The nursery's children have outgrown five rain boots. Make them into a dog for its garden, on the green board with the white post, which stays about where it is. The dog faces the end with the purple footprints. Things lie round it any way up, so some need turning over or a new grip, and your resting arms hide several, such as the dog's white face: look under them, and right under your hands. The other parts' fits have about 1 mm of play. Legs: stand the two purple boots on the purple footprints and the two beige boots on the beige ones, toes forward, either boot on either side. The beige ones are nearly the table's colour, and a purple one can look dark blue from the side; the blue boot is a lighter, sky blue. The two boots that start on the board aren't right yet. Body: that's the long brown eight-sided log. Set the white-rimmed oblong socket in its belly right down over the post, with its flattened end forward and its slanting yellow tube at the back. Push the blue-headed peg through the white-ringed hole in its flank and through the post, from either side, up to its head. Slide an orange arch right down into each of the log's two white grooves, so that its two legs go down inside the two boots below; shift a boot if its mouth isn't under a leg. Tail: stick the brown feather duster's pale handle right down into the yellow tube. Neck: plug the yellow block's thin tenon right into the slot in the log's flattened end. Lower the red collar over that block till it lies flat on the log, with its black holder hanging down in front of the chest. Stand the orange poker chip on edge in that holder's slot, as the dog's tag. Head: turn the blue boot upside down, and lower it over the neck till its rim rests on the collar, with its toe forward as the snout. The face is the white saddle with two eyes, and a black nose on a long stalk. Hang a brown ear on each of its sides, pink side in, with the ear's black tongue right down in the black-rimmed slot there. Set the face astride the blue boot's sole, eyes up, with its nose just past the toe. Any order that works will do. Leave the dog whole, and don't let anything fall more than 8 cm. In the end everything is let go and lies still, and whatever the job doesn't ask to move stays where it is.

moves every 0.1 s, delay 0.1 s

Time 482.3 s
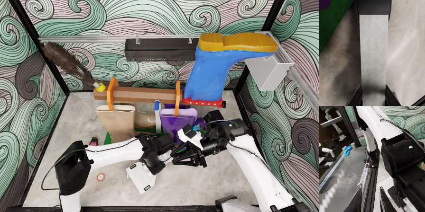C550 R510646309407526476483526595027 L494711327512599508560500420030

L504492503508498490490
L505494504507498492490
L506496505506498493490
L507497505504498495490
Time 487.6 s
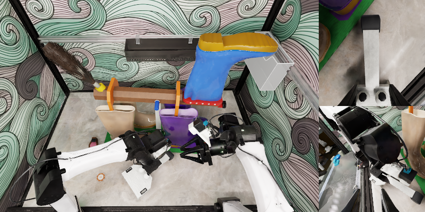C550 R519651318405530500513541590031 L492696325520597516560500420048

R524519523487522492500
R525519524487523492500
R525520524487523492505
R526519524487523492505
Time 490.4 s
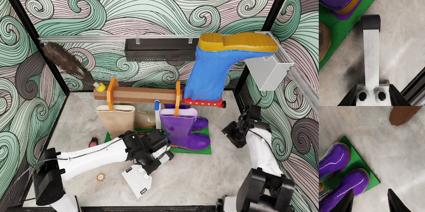C550 R580692358493591541564536432053 L491695325520597516561500421048

R538511528495528488500
R537512526495528488500
R537512524495528488500
R537512524494528487500
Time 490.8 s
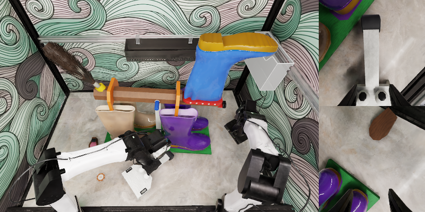C550 R589698363508595530546524414055 L491695325520597516561500421048

R535512523494528487505
R533513520493527487505
R530513516492527487505
R528512513492527487500
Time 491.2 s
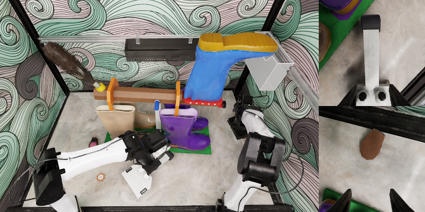C550 R598704370521596519524514404059 L491695325520597516561500421048

R520507508494520489500
R518504507494520488500
R517502507494519488500
R514502507495516489500
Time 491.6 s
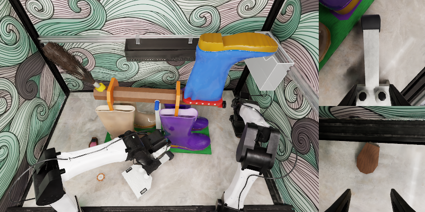C550 R603707374530595508504507400061 L491695325520597516561500421048

R512503505495514489500
R510503502494514489500
R509501503495510490500
R507502503495510490500
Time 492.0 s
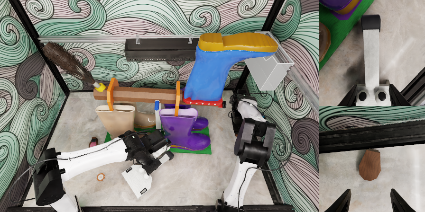C550 R605708376535594500490504401061 L491695325520597516561500421048

R506502501495510490500
R505501504495511489500
R503501504495511489500
R502501503494511488505
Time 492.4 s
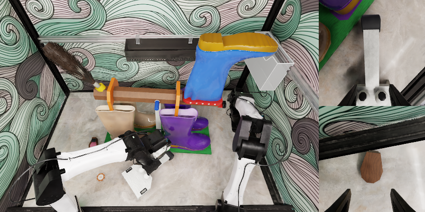C550 R606709378538592495481503402061 L491695325520597516561500421048

R501500501494511488505
R502500499495507490500
R504500496495504491500
R505499496496502492500
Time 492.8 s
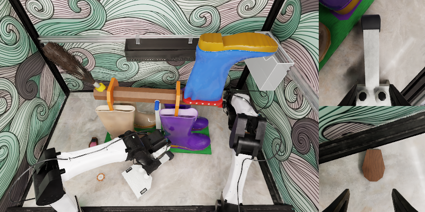C550 R604710379542590489472502404065 L491695325520597516561500421048

R506499497496501493500
R505500499496500493500
R505500499497500493500
R504500500497500494500
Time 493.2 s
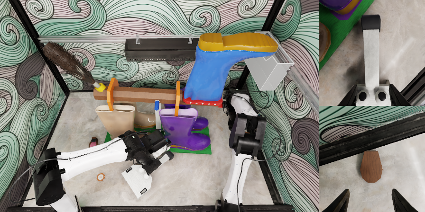C550 R605709379544589487470501404065 L491695325520597516561500421048

R503500500498500496500
R502499500
hold
hold
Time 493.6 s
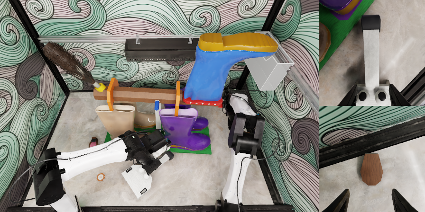C550 R606710379547587485470500404065 L491695325520597516561500421048

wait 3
R505511498
R510522497
R513528495
R514529495
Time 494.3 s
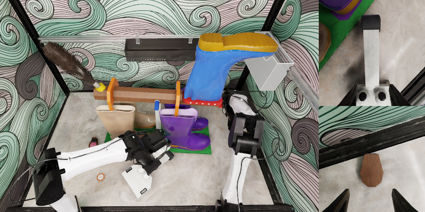C550 R606712378548587485470500404065 L491695325520597516561500421048

R515524497
R514520499
R512517499
R510516498
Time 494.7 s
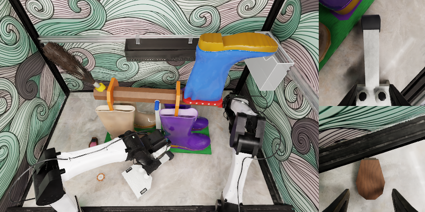C550 R609717377548587485470501405065 L491695325520597516561500421048

R509515497
R508513497
R507511497499499500496
R506510496
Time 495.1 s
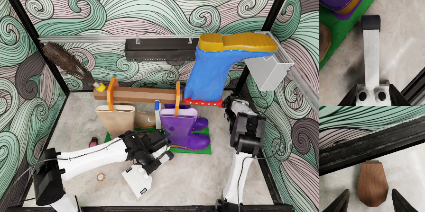C550 R610720378548587486470502405065 L491695325520597516561500421048

R505509495499499501493
R505509495499500501495
R505508495
R505507495
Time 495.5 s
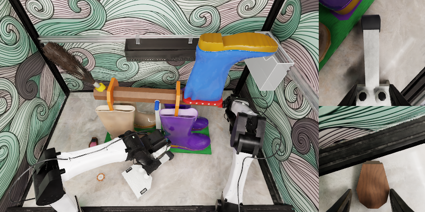C550 R611721378548587487470502405058 L491695325520597516561500421048

R504506496
R502504498
R500502500500499500495
R499501500500499500495
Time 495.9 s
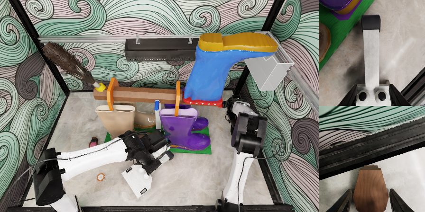C550 R612722376548587486470501405057 L491695325520597516561500421048

R499501500499499500490
R499499501500500500492
hold
hold
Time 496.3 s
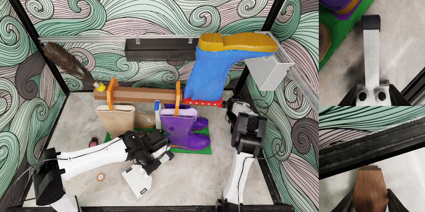C550 R612722376548587486471500404049 L491695325520597516561500421048

hold
hold
R500499501500500500505
hold
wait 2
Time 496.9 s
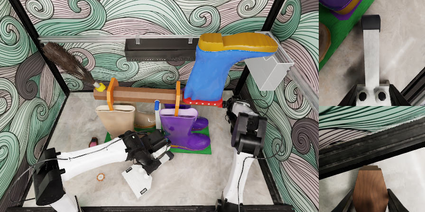C550 R612722376548587486471500404049 L491695325520597516561500421048

hold
R500486500
R500474499
R500463499
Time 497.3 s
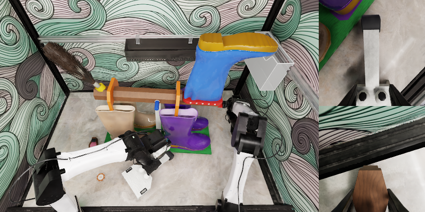C550 R612721377548587485471500404049 L491695325520597516561500421048

R500457498
R499464497
R499472496
R499480495
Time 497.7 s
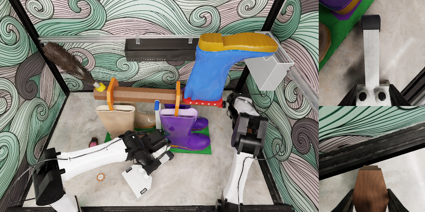C550 R612715377547587484471499404049 L491695325520597516561500421048

R500482497
R500482499503500499500
R500482500504500499500
R500484500504500499500
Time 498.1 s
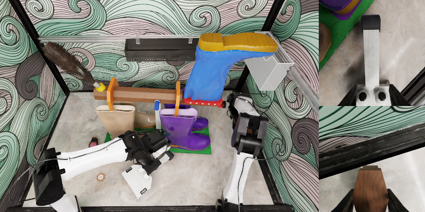C550 R612713376547587483471497404049 L491695325520597516561500421048

R500489500
R500498499
R500504498
R500506498
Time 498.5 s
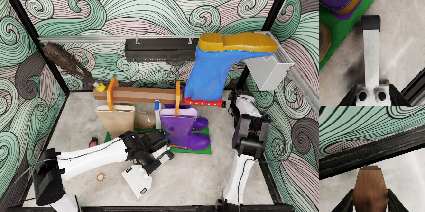C550 R612708377548587487471502404049 L491695325520597516561500421048

R499506498
R499505498
R500505499
R500503500
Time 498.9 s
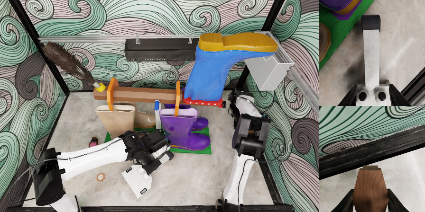C550 R612709376548587486471501404049 L491695325520597516561500421048

R500503501
R500503501
R500503501
R503508491500495500500 L497497502497495499500
R506514481500489500500 L493494505493491499500
R506511472502483499500 L490490506489486498500
R509496477508480498500 L487485507485482497500
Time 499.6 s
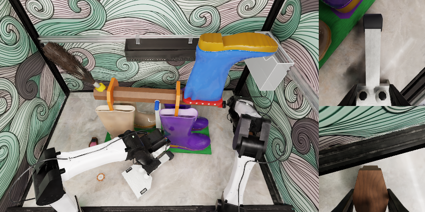C550 R611716369547587483476494403049 L490695326520597515564498423048

R501485486513476495500 L489482503483480496500
R491483492514474494500 L490482497481480497500
R480486494513473493500 L493483490480480497500
R473488497512472492500 L495484487479480498500
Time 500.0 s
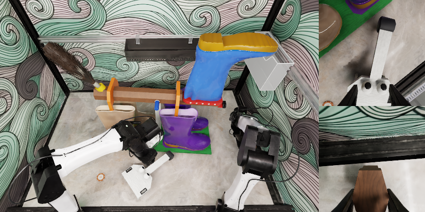C550 R610715355551586496496497400049 L487689329523597507577486438048

R478489506511478494500 L496491487483485499500
R476487508510480493500 L498491487483485500500
R473486508510480493500 L498491486483484500500
R473488504508483493500 L500491489485485500500
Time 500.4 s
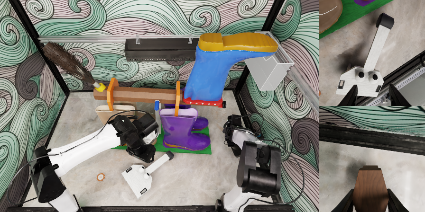C550 R601715350553584512519502402049 L486685326526597498585476453048

R471484504509483492500 L500490489484484500495
R470481507510483491500 L500489489483483500495
R471482506509485492500 L500490490485485500500
R469480504508485492500 L500489490484485500500
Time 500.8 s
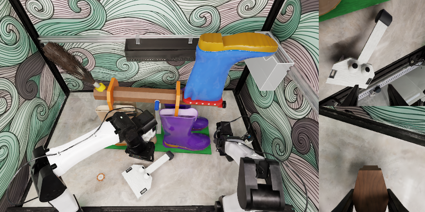C550 R590713348554580526538505408049 L487681323529595491590470468044

R468480503508485492500 L500488489483484500500
R470482501507486493500 L500488491484485500500
R469482498507486493500 L500488490484484500500
R468482495507486492500 L500488489483483501500
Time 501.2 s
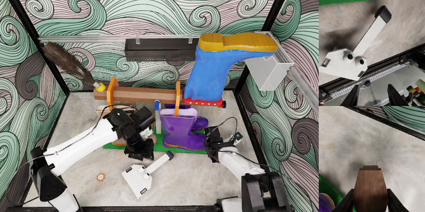C550 R579709348552575540554507416049 L487677321533593486592465484044

R471485494506487493500 L500488490484485501500
R471484493507487493500 L500486491483484500500
R470482492507487493500 L500485491482483500500
R473484493507489494500 L500488491484485500500
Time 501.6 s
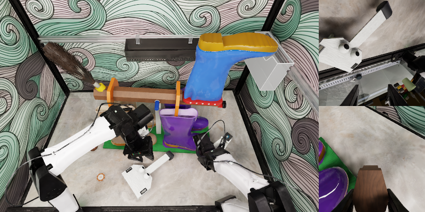C550 R568706345549570552569506428049 L487673319536591480593463501044

R473483491507488494500 L502486489483484500500
R472483489508487494500 L502484488482483500500
R477485490507489495500 L502484490484485500500
R476483490508488495500 L503483486483484500495
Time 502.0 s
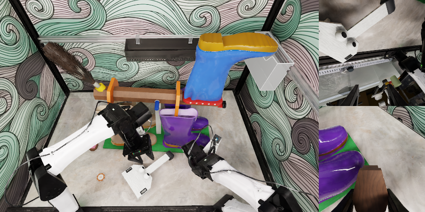C550 R556702342542565564582504443049 L488669317540588475591464519044

R474483488508487494500 L504482481481484500495
R478485490507489496500 L503484483484487500500
R477484489508488496500 L504483480484488500500
R475482488508487495500 L504482477484488500500
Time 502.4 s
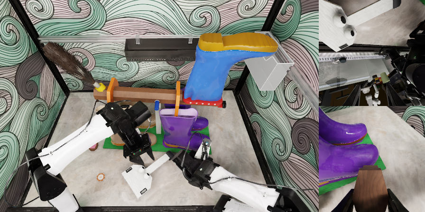C550 R547698338533559573591502458049 L489667314544585470587468536040

R478484490508489497500 L503484479486490500500
R477482489508488497500 L501487484490494500500
R474478488509487497500 L500491490493496500500
R477480491508489498500 L499494493494498501500
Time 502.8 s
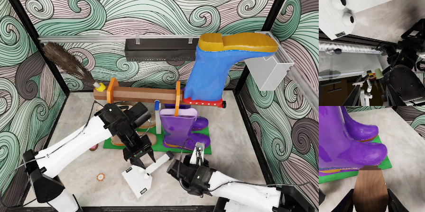C550 R540696333524555580596497473049 L491664310547582467584471546040

R475477490509488499500 L499494493495499500500
R471475488509486499500 L499494493495499500500
R474477490508488500500 L499495495496499500500
R472475488508487500500 L499496497
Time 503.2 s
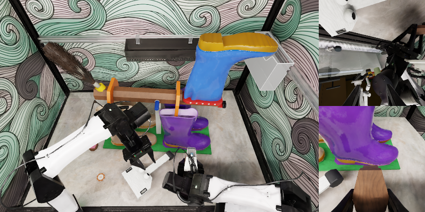C550 R531693328512550586599493491049 L490663309547581465583473548040

R471474486509486499500 L500497498
R474477487508487499500
R473477486508487499500
R471477483508485497500
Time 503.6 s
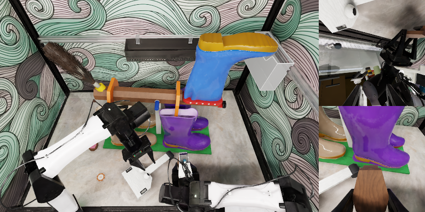C550 R523689323499545589599491506049 L490662309547580463583473549040

R472478485507487498500
R471476483508486498500
R470476480508485497500
R472477480508486498500
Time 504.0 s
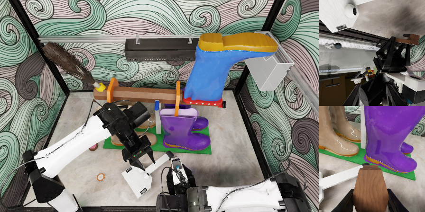C550 R515685317486541590597486521049 L490662309547580463583474549040

R473477480507487498500
R476478482507488499500
R476478481507488499500
R479480484506490500500
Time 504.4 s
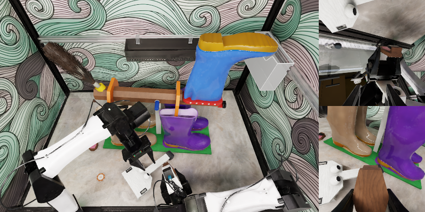C550 R508682310474538589591480536049 L490662309547580463583474549040

R481481486505492501500
R483482488504494502500
R484483489504495503500
R486484490503496503500
